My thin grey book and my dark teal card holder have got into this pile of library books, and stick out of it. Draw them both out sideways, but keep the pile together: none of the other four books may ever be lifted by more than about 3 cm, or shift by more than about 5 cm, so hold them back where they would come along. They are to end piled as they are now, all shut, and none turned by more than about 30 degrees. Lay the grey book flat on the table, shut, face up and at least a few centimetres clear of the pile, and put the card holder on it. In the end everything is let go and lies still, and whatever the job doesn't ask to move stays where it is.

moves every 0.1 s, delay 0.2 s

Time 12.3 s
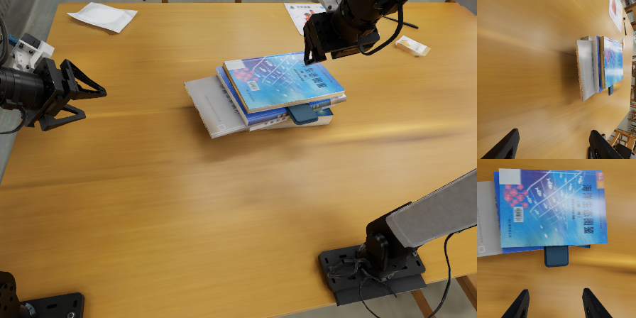C554 R543582372496590543594489533048 L450602353561560551564424513066

R470518512501501496492 L537507526508501476500
R471515513501501497489 L534504525508501477495
R471512513502501497493 L531500524508501479500
R471509514503501498490 L528497522509501481500
R471508513503501498493 L526496519509501482500
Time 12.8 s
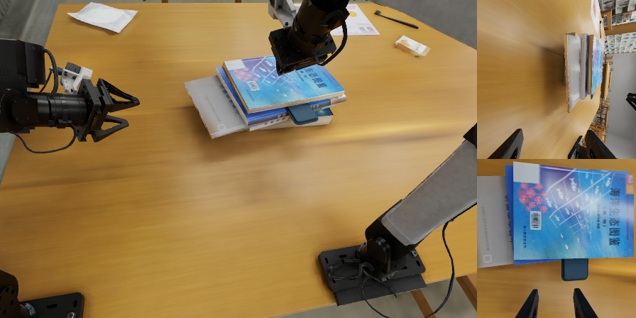C554 R531591375499591540592485536032 L462612360574543553543411512060

R473508512503501498490 L524496517508501483500
R473509512502501497494 L522496515507501485500
R474509511502501497491 L521495513507501486494
R474509511502500497494 L520495511507502486494
R476509509502500497491 L519497510506502487495
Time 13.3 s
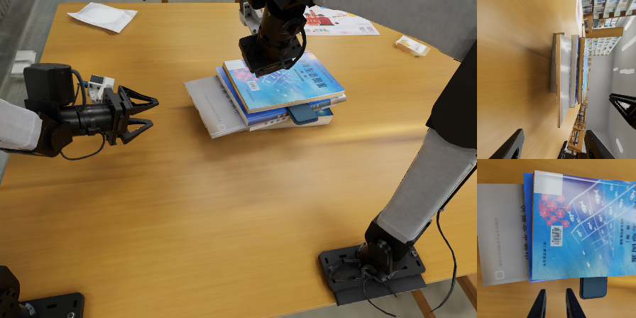C554 R520596378501591541591482538018 L469616365579529554529405509057

R477509509502500497494 L518498509506502488500
R484505507502501498500 L513493507506501491500
R486504506502501498500 L512491508506501491500
R488504506502501498500 L511491509506501492500
R486504506502501498500 L511495509505501492500
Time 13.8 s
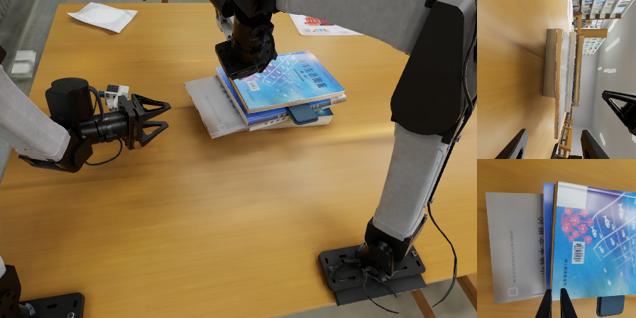C554 R511601381502591541590480540010 L475619368582517554516402506053

R490504504 L509495506504501494500
R491503503501501497495 L507493506505500495500
R493502504501501497495 L507492507505500496500
R492502504 L507495507504500496500
R494504501500501497500 L507498506503500496500
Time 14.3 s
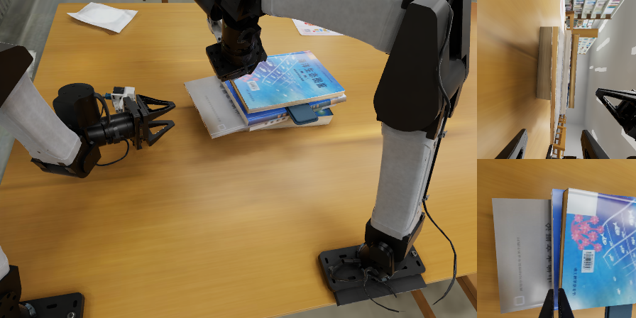C554 R507602383502591542589480540002 L478620369584511554510401504053

R496504500500501497500 L506498505503500496500
R496503500500501497496 L505498506503500496500
R496503500500501497500 L505497506503500496500
R497502500500501497500 L504496505503500497500
R500502499500501497500 L504496504503500498500
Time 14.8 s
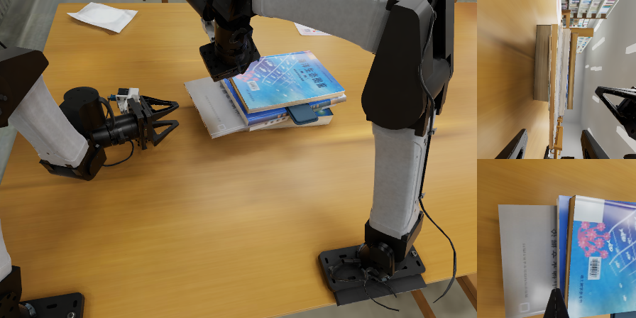C554 R505603384502591541589480541000 L479621370584508553507400504053

R501501499500501497500 L503496503503500499500
R501500499500501497500 L502497503
R501500499500501497500 L502498503
R501501499500501497500 L502498503
R502502498 L502498502
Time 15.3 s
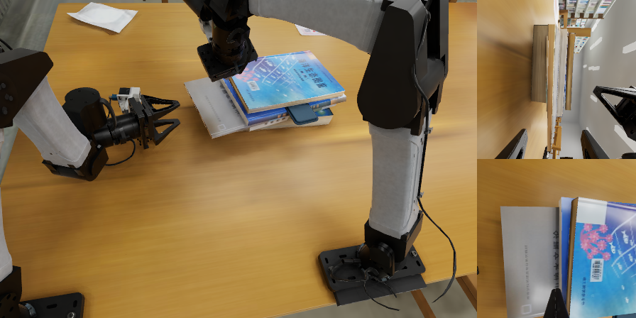C554 R504604384502591541589479541000 L480620371584506553506400502053

R502502498
hold
hold
hold
hold
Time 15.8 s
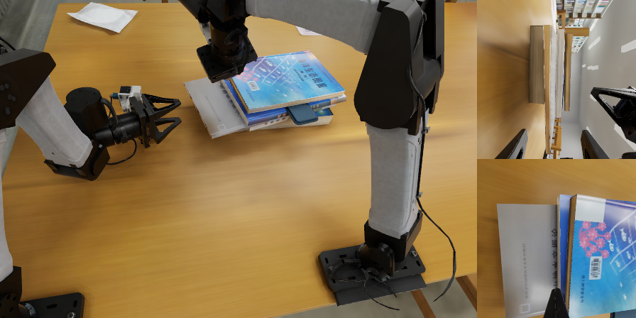C554 R505604383505591541589477540000 L480620371584505554505400501053

hold
R499503502 L503502502
R498507503 L506503504
R497517507 L514505509499501500494
R496526510 L520507513499501500494
R497532511500501500500 L524507516499501500493
R499533511 L524508515
R500528510 L519508513496499500500
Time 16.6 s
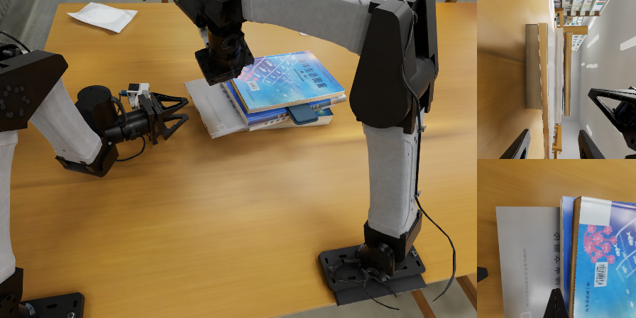C554 R503611385505591541589477540000 L488620376586503552505400498045

R501520509 L515508512496498501500
R503515508 L511508510496498501500
R504512507 L509508509496498501500
R506512506 L507508507496499501500
R506512505 L507508506496499501500
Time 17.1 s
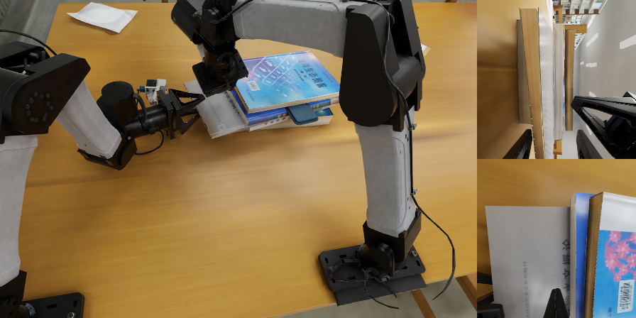C554 R502616386505591542589477540000 L494620379585503552504400498044

R506511504 L504507504496499501500
R506511503 L504507503496499501495
R506511503 L505506504497500501495
R507511503 L505506504497500501500
R507510503 L504506503497500501490
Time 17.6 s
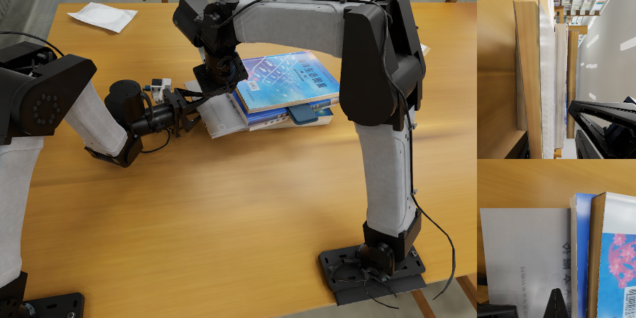C554 R502618387504591542589478539000 L497621381585503552504400499040

R507508503 L502507501497500501490
R506507503 L501507501497499501464
R506507502 L500506501497499501469
R505507501 L500503501498500501489
R503505500 L500501501499500501492
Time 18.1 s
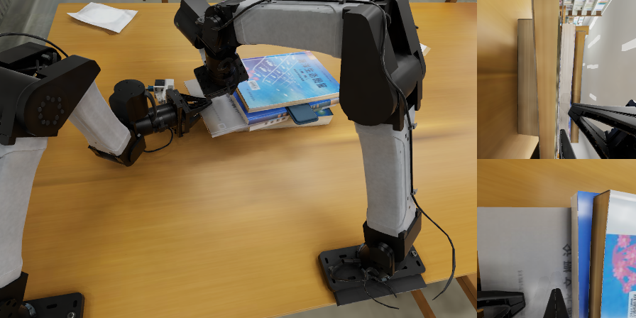C554 R503619388505591542589477539000 L497622382585504552505400501008

L500501501499500501492
L500501501499500501492
hold
hold
hold
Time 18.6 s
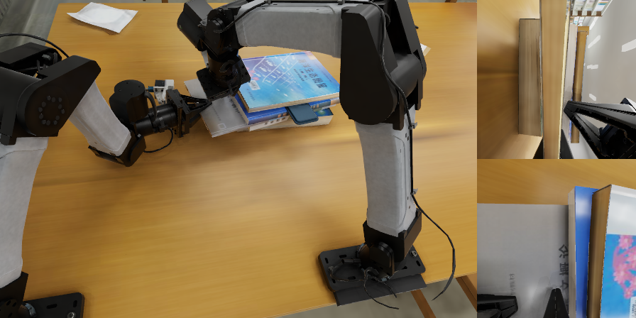C554 R504621388505591542589477539000 L497622382585504552504400501008

hold
hold
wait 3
R502499501 L496501498
R504499502 L491500497
R509499504 L480500494
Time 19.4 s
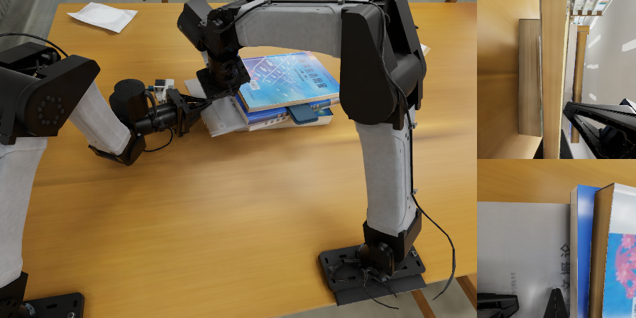C554 R504621388505591541589477540000 L497622382585505552505400501008

R513499506 L469499489
R511498505 L457498485
R511498505 L444497483
R511498503 L449497486
R519498505502503494500 L445495486
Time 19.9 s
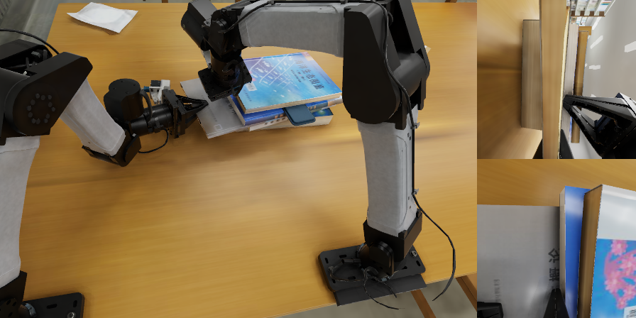C554 R501621388497591540589484543000 L492622379585507552507400502008

R528499507502505491500 L441495486502499499492
R533499508502506489500 L446495487
R531500506501506489500 L442495487
R500500500500500500500 L500500500500500500492
R500500500 L500500500
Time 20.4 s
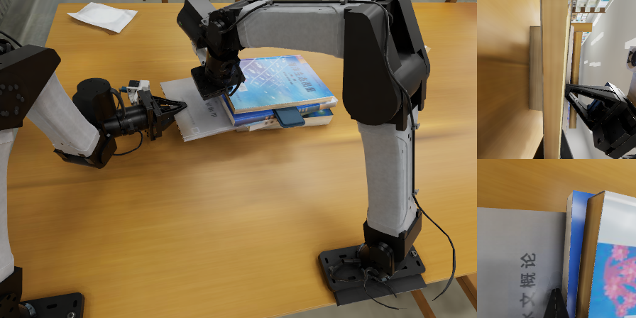C554 R499620388494591541589486544000 L483620376587507550507400502008

L501500503
L498500502
L498500502
L498500502
R504499501500501498500 L497499502
